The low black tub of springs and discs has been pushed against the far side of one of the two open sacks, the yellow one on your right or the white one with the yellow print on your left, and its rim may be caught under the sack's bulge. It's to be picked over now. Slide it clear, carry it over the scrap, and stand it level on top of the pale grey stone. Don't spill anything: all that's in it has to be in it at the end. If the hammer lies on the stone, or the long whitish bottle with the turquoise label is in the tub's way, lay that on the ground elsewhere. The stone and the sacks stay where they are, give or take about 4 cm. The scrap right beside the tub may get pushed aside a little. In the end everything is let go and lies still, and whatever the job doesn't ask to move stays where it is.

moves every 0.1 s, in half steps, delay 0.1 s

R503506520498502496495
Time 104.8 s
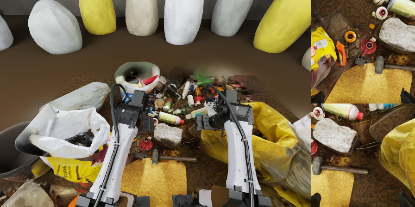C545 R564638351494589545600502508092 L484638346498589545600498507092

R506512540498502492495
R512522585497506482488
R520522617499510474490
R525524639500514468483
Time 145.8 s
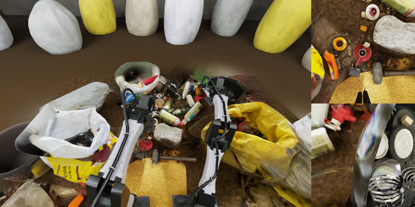C545 R604668429531575559578444530012 L488652355503590543600498497000

L452446467506480500500
L469464484506488500500
L480476495506492500500
L486482499506494500500
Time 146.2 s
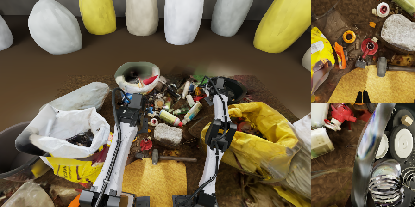C545 R604668429531575559578444530012 L482647349500590543600498504000

L488482499506494500500
L488482499506494500500
L488482499506494500500
L490484497506496500500
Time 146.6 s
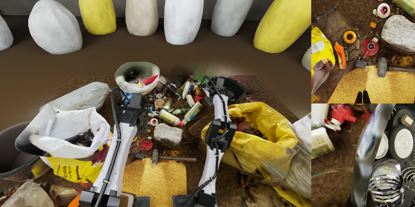C545 R604668429531575559578444530012 L482646350499590544600498505000

L494488498
L496494500
hold
hold
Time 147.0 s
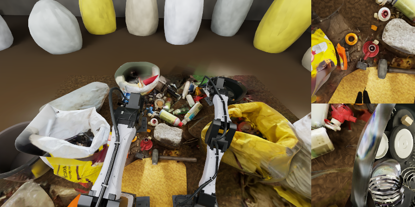C545 R604668429531575559578444530012 L481644349499589546600498506000

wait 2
R486500495500498502490
R470500490498496502490
R447496479494492504490
R425484476496490504490
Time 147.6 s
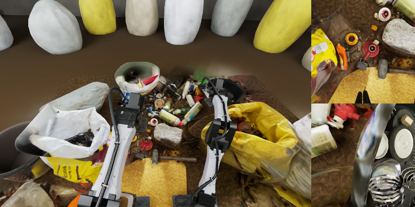C545 R603671427530576557578446532012 L481644349499589546600498507000

R403474471496486506490
R394472466494486506490
R394480458494486506490
R399494449494486506490
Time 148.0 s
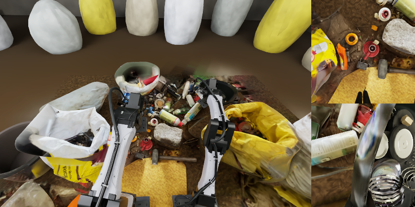C545 R588669423524579556575449541012 L481644349499589546600498507000

R403510441494486504490
R405516437496486504490
R405516433496486502490
R406516429496486502490
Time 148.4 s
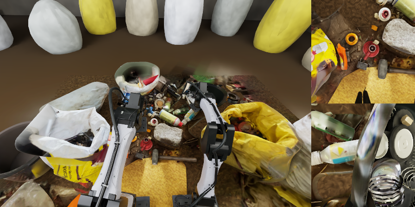C545 R571671413517581555571451550012 L481644349499589546600498507000

R408516429496486500490
R412518427496486500490
R418522424494488498490
R424526422496490498490
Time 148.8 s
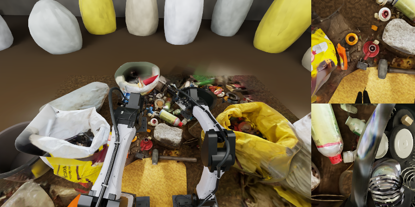C545 R555673400509582556565453559012 L481644349499589546600498507000

R432528420496492496490
R436528419496492496490
R440528417496494496490
R442528417498494494490
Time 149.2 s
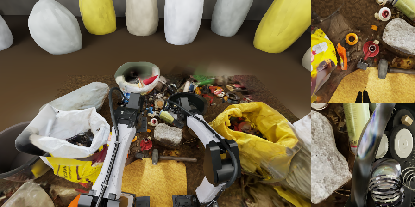C545 R541676386503583556559453566012 L481644349499589546600498507000

R444530417498496494490
R446530417498496492490
R450532421496498492490
R456534426498498492490
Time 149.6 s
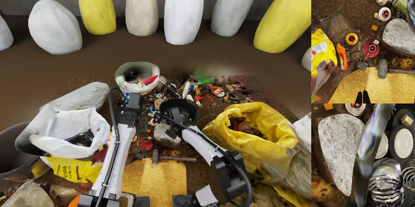C545 R528678370498583556552453571012 L481644349499589546600498507000

R469538440499502490490
R481544451499504490490
R497554472499508490490
R507564484499510488490
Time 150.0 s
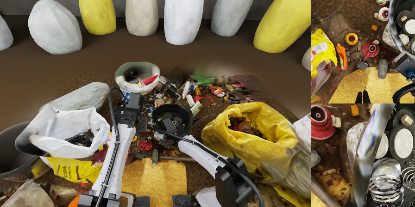C545 R520682360494582556547453574012 L481644349499589546600498507000

R516566493499512488490
R520566497497512486490
R520564497495510486490
R520562497493508486490
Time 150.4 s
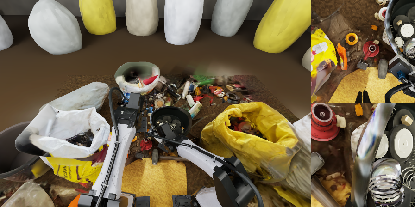C545 R519688359494581559549451572012 L481644349499589546600498507000

R520564495491508483490
R520566495491508483490
R520558495491508483490
R520550495491508483490
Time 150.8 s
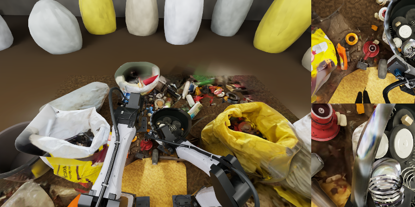C545 R519692359494580559550451572012 L481644349499589546600498507000

R518542495491506485490
R518538497493506486490
R518538497491506485490
R518538495491506485490
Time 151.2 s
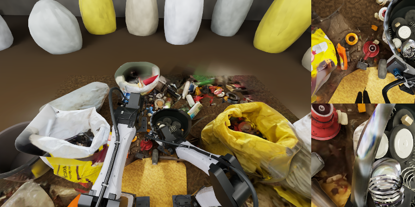C545 R519693359494581559550451572012 L481644349499589546600498507000

R516532497493506486490
R512520497497506490490
R512518497494504494490
R510518497494504496490
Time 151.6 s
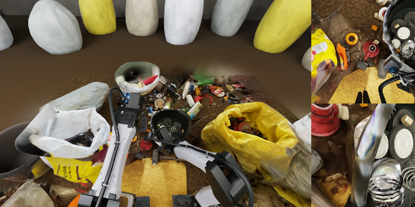C545 R520695358498581558548449572012 L481644349499589546600498507000

R510516497494504496490
R510516497494504496490
R510516497494504498490
R510516497494504498490
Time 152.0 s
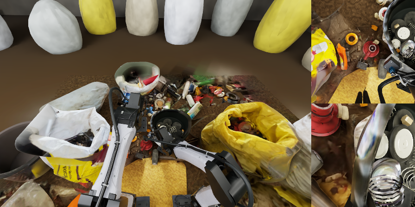C545 R519695358499581558548449572012 L481644349499589546600498507000

R510516497494504498490
R510516497494502496490
R510516497494502496490
R510516497494502496490
R510516497494502496490
R508518494494502496529 L500500500500500500515
R507520490494502496529 L500500500500500500515
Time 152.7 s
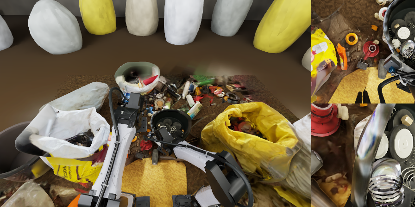C545 R520695359499581558548449571016 L481644349499589546600498507002

R501520488494500500526 L500500498500500500525
R489514481494498506507 L500500500500500500516
R486500467492496508509 L500500500500500500522
R486484455492494508506 L500500500500500500516
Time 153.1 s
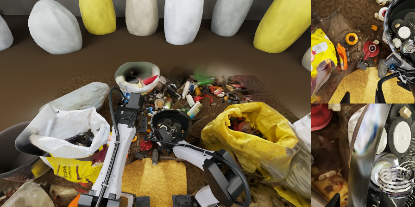C545 R522696359506580559548446569047 L481644349499589546600498507033

R487458439491492510500 L500500500500500500522
R483432435495492512500 L500500500500500500516
R506428430499494514519 L500500500500500500522
R526430431501494518519 L500500500500500500516
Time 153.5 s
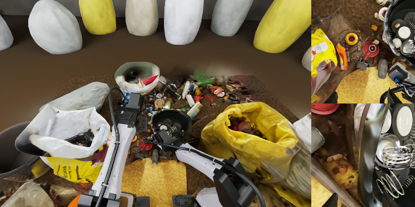C545 R525690350509582556546447571056 L481644349499589546600498507063

R535448440499494516519 L500500500500500500522
R533476442493492512511 L500500500500500500516
R516508457488490507505 L500500500500500500507
R498522466486488507500
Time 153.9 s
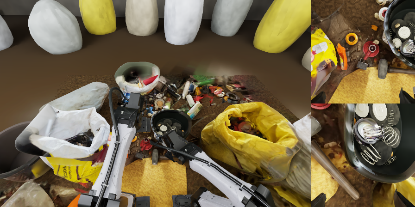C545 R533678344506579561550444566080 L481644349499589546600498507089

R487524473486488507500
R485526473486488507500
R485524473486488507500
R485526473486488507500
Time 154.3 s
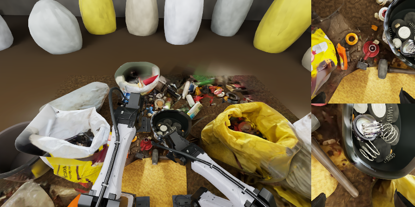C545 R534678343507579561550444567080 L481644349499589546600498507089

R485520477487490509500
R485512483491492510500
R487506489494494508500
R492504494496496504500
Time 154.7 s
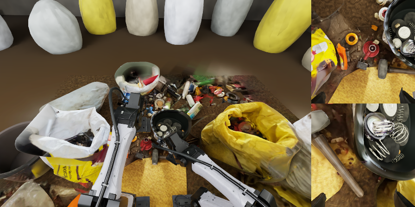C545 R533681341503582557548449571080 L481644349499589546600498507089

R496502498
hold
hold
hold
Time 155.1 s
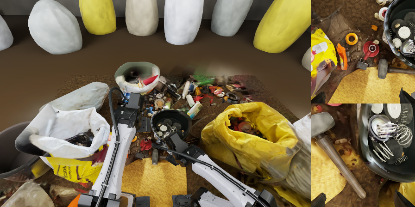C545 R532681340501583556548450572080 L481644349499589546600498507089

hold
hold
hold
hold
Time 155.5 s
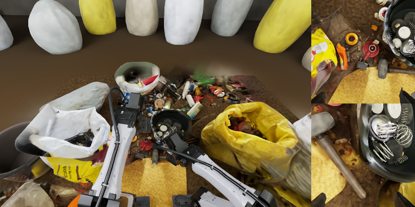C545 R532681340501583556548450572080 L481644349499589546600498507089

hold
hold
hold
hold
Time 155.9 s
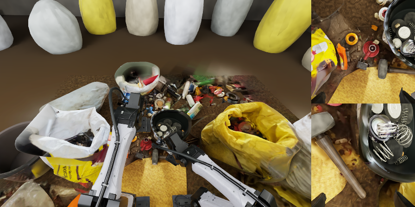C545 R532681340501583556548450572080 L481644349499589546600498507089

hold
hold
hold
hold
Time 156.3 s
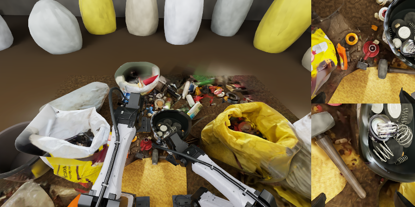C545 R532681340501583556548450572080 L481644349499589546600498507089

done
